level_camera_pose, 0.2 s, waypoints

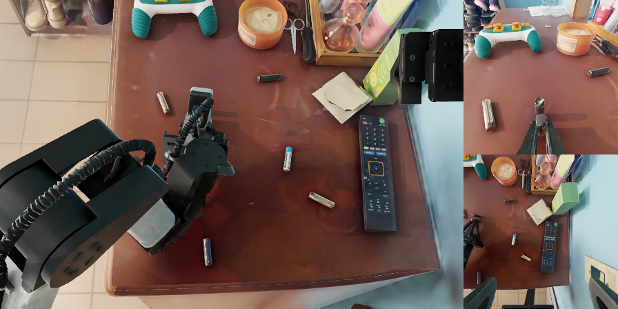R 260 415 281, 0 88 47, 100 -2 4, 94. L -2 700 366, 10 32 94, 99 0 -11, 10. Camera 732, 7 92 39, 100 -7 0
R565604320500588547600498504094 L500675342510532594599500489010

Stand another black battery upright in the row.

L500675342511532594599500489000
